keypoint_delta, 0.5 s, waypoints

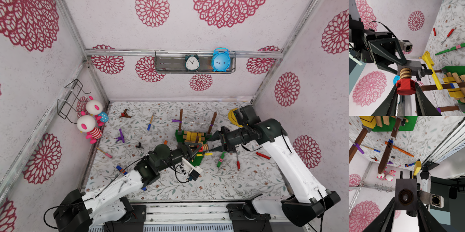R 165 597 309, -75 66 2, 14 19 -97, 39. L 115 607 306, 90 6 43, -7 100 1, 33. Camera 909, 1 79 62, 100 -2 0

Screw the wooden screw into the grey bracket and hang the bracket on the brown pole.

R498499512508512427498490501 L496514501507435498504504483
